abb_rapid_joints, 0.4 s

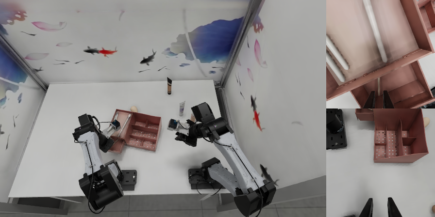R joints 23 50 53 -68 -31 -47, 136 -76 206, 14 63 -77, 98 -21 0, 21. L joints 27 56 40 -68 13 65, 151 264 95, 19 -15 -97, -63 -78 0, 13. Camera -191 -20 990, 52 1 -85, -2 -100 -2
T_ROB_R: MoveAbsJ [23.3,49.7,53.5,-67.7,-31.1,-47.3], vmax, fine, tool0;
T_ROB_R: g_MoveTo 21.5;
T_ROB_L: MoveAbsJ [27.0,56.5,39.9,-67.8,13.1,65.3], vmax, fine, tool0;
T_ROB_L: g_MoveTo 12.6;

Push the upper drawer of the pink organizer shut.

T_ROB_R: g_MoveTo 21.7;
T_ROB_L: MoveAbsJ [32.1,53.7,44.0,-76.6,13.6,71.1], vmax, fine, tool0;
T_ROB_L: g_MoveTo 11.2;
